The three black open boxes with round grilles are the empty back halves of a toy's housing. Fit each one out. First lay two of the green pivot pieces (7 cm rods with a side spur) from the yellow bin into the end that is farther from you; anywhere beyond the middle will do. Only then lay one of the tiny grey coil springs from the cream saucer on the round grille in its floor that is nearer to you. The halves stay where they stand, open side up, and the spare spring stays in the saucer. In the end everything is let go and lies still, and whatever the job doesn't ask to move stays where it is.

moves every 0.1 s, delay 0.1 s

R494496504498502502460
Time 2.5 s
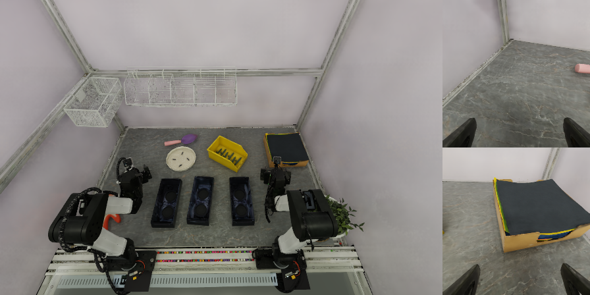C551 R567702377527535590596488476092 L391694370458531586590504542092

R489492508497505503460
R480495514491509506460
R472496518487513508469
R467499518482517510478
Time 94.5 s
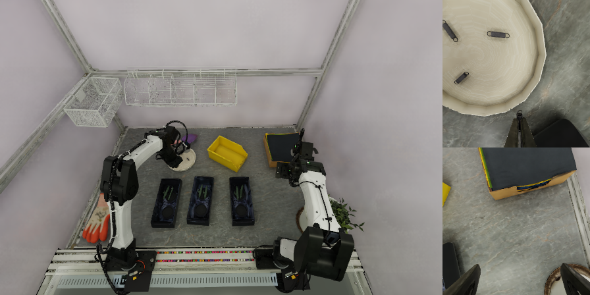C551 R574682355511587548597500477091 L440702378508599510575501434003

L493464421504463498498
L492482419503462498498
L493491422504461499498
L493498428505463499498
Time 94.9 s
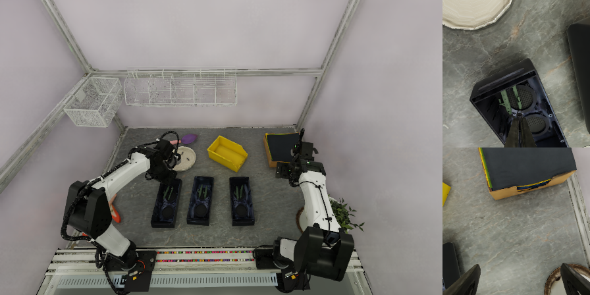C551 R574682355511587548597500477091 L438693349504599512592501460003

L492501433504464500498
L493503451504469500498
L494504465503473500498
L494502483502481501498
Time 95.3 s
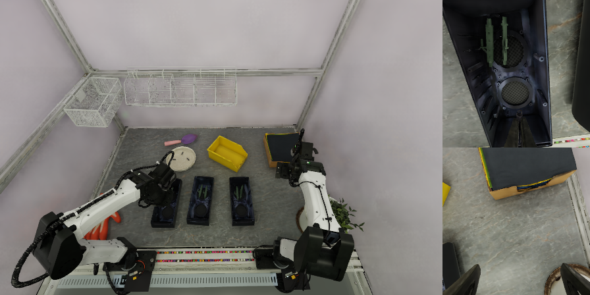C551 R574682355511587548597500477091 L438695326500599514599502487003

L494499493502487501498
L495495500502492500498
L495495500502495500498
L496495500502498501498
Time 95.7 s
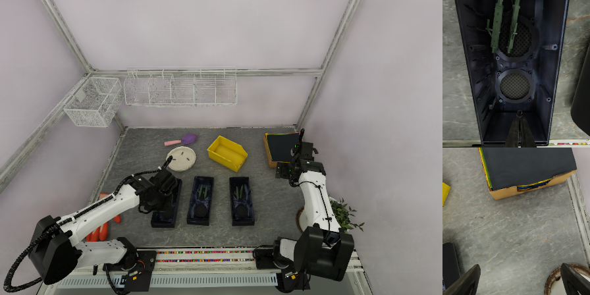C551 R574682355511587548597500477091 L437696323498599514600502499003

L496495500
L496496500
L497497499
L498498499
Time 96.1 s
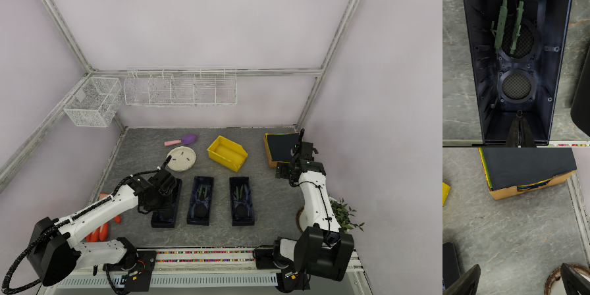C551 R574682355511587548597500477091 L436695323497599516600503501003

hold
hold
hold
hold
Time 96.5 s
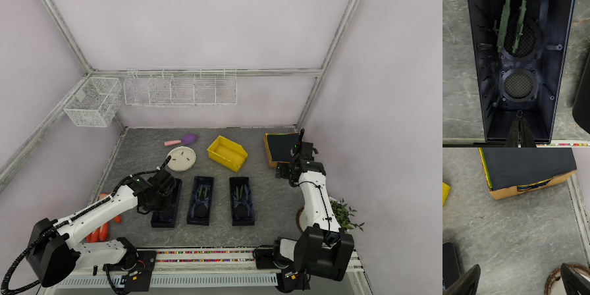C551 R574682355511587548597500477091 L436695323496599516600503501003

hold
L501513504
L500527507499501500498
L500541508
L502547509
L504541509501501497498
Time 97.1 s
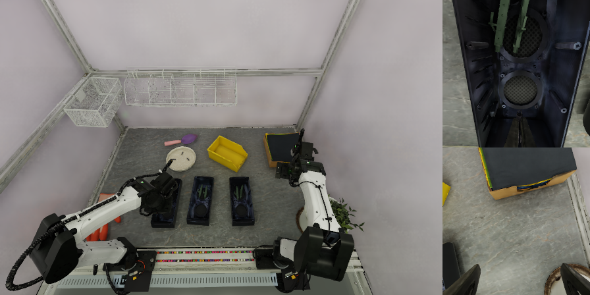C551 R574682355511587548597500477091 L435703323495599513600506500003

L506533510502501496498
L507521510504500496498
L507514508504500496498
L505508506503500497498
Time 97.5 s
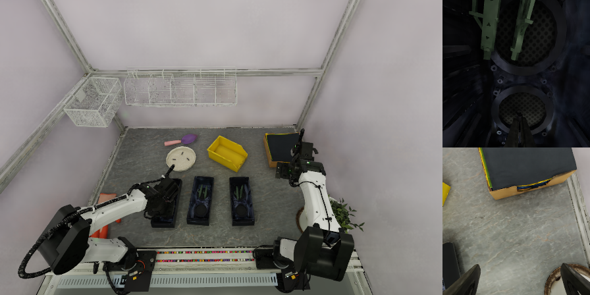C551 R574682355511587548597500477091 L435712324495599514600505500003

L503506504
L502504503
L502504501
L501504500
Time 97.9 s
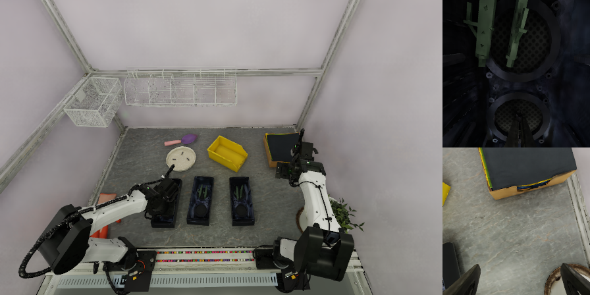C551 R574682355511587548597500477091 L436713325497599516600503500003

L501504500
L500504500
L500504499
L501502499
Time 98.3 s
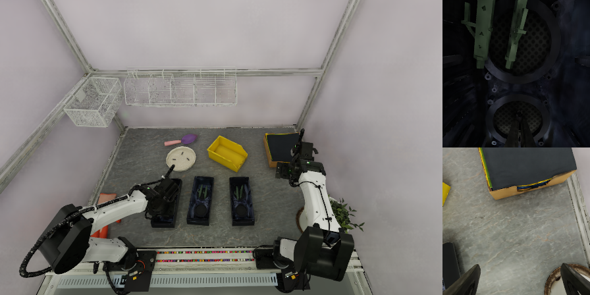C551 R574682355511587548597500477091 L436714325497599517600503500003

hold
hold
hold
L501497501500500500518
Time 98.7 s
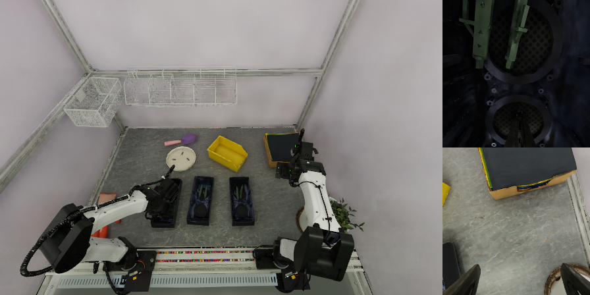C551 R574682355511587548597500477091 L436714325497599516600503500003

L501494503502499500518
L501480505503499500514
L501466507504500499500
L501456517503500499500
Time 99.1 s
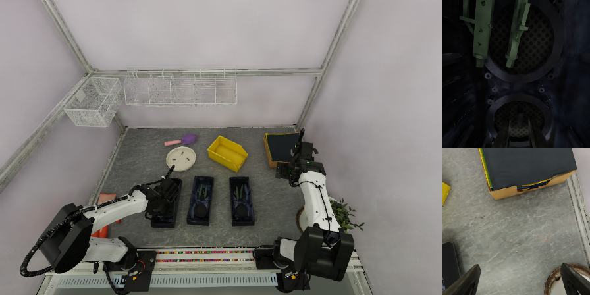C551 R574682355511587548597500477091 L436713325496599516600504500019

L501452525502502500500
L499455542502504501509
L498459553501506502509
L500467567503508501505
